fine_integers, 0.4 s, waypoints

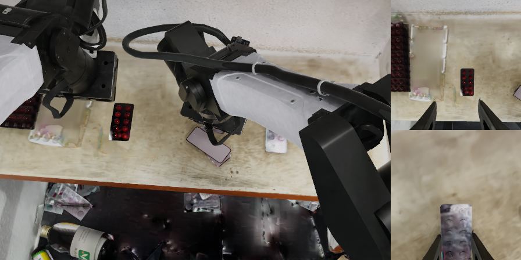R 359 -6 14, 34 -9 -94, -27 -96 -1, 34. L 337 192 121, 36 1 -93, 1 -100 -1, 50. Camera 1 3 700, 43 4 -90, 8 -100 -1
35891,-574,1448,30219,-4234,5491,3421,33748,19204,12116,-30765,-54,-5716,4994

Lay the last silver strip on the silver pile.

35827,-724,3224,30252,-4241,5406,0,33768,19204,12128,-30775,-81,-5726,4998
